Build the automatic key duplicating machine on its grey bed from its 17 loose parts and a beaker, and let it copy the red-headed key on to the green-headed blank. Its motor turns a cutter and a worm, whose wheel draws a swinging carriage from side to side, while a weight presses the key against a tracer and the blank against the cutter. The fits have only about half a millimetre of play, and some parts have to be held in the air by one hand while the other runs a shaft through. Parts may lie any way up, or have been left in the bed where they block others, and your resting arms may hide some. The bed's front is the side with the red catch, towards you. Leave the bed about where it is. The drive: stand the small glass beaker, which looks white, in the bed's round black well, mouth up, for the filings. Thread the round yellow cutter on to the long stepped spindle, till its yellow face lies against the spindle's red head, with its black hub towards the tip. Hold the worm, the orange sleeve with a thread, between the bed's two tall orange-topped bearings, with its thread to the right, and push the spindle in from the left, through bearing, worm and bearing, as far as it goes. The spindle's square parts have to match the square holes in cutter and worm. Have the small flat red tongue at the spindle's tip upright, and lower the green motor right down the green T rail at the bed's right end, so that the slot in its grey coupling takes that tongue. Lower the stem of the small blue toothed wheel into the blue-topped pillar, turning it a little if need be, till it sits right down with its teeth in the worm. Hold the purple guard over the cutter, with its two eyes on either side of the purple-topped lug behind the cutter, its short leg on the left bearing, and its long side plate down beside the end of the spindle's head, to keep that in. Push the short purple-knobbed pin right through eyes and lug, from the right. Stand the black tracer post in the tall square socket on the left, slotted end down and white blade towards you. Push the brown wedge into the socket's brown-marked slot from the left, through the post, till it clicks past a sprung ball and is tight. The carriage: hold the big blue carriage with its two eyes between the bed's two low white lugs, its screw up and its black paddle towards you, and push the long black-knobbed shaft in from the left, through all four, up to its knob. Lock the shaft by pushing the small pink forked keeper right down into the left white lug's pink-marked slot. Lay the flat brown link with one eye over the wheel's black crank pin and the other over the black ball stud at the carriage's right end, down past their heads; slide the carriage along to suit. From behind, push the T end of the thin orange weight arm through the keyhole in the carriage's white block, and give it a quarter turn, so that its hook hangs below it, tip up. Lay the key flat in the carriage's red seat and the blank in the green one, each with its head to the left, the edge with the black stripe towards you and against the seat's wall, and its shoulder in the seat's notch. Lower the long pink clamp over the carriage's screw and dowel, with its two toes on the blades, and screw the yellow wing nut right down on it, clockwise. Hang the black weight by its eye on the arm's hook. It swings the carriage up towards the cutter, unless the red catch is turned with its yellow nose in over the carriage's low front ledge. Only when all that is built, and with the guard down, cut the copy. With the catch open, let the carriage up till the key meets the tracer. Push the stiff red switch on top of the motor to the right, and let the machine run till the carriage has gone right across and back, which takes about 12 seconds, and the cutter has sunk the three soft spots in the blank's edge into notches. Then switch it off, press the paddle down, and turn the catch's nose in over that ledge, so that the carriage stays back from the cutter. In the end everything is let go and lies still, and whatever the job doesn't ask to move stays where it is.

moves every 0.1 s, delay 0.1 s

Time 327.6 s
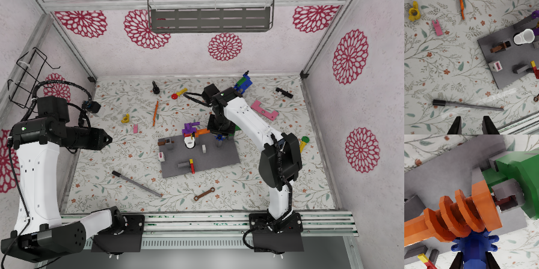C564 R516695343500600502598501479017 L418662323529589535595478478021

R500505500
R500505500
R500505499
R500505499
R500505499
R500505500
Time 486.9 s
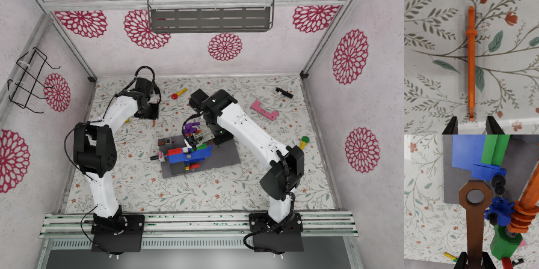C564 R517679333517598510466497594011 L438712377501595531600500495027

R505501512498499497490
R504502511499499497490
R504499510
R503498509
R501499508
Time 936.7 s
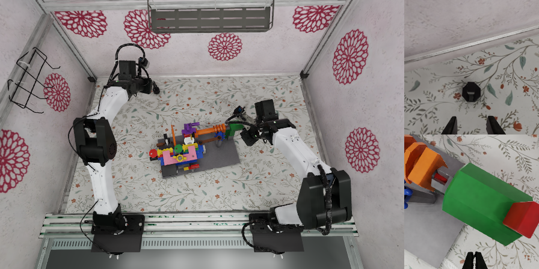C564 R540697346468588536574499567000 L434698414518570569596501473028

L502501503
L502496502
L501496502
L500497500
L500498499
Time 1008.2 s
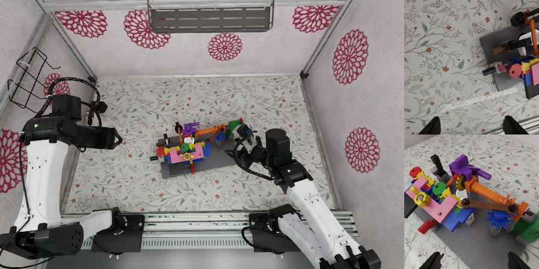C564 R525676324431552550563510577057 L421664324524592533597481484059

R525496498483509492500 L495490497504505496500
R527494496482509492500 L502492497503505496500
R531495494480510492500 L509494498502505495500
R525497494483508493500 L510495499501504495500
R526495492482509493500 L509496499501503495500
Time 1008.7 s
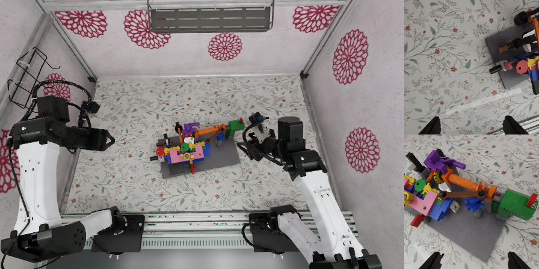C564 R537669328444564552576515564057 L416662323524591535597482481059

R529497488479510493500 L509496499501502495500
R536492489477512493500 L509496499501502495500
R539492487477513493500 L508496500501502495500
R525500483480508495500 L506497500500501496500
R521503480480506496500 L503498500
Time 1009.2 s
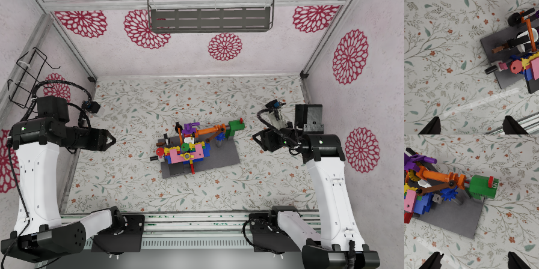C564 R550662329458576550587518547057 L418661322527589535596479479059

R519503480480506497500
R521499483482507497500
R518499486484506498500 L499502501
R514502486486504498500 L499502501
R511503488487503499500 L499502501
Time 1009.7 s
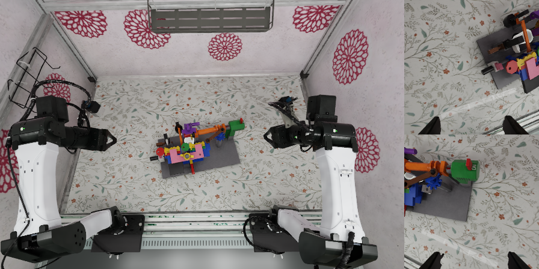C564 R559660328466584543592520534057 L419661322529589535595478478059

R508502489489502499500 L499502501
R507501490490501500500 L499502501
R506503490491501500500
R506505490491502501500
R505507490490501501500
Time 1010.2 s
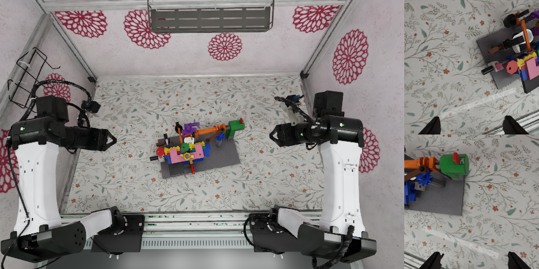C564 R563660327470587540594520528057 L419661322529589535595478478059

R502506491491500501500
R500505491492499501500
R498503491494499501500
R498502491494499501500
R497502491494499501500
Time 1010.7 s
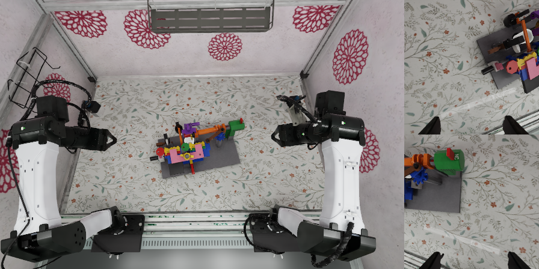C564 R565661327471588538595520525057 L419661322529589535595477478059

R497502491494499501500
R497502493495499501500
R498502495496499501500
R498502496497499501500
R498501498
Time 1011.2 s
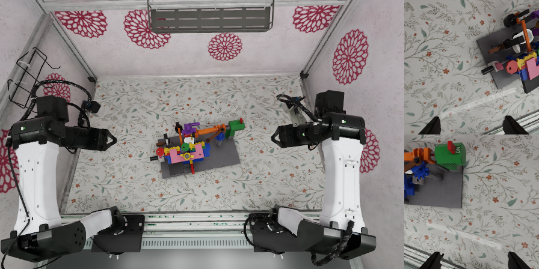C564 R565661325470589534594522525057 L419661322529589535595477478059

hold
hold
hold
hold
hold
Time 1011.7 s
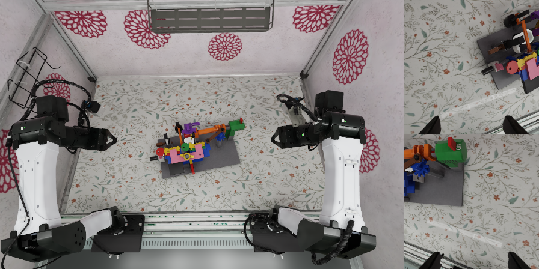C564 R564661324470590533594522525057 L419661323529589535595478478059

hold
hold
hold
hold
hold
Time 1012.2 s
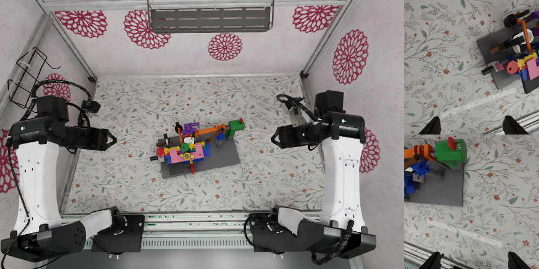C564 R564661324470590533594522525057 L419661323529589535595478478059

hold
hold
hold
hold
hold
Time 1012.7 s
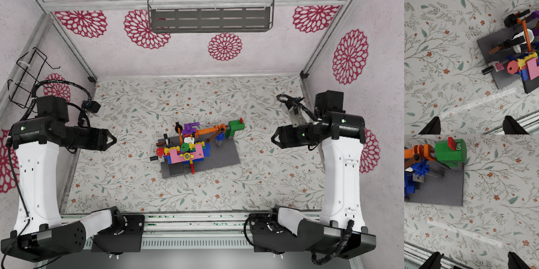C564 R564661324470590533594522525057 L418661323529589535595478478059

done
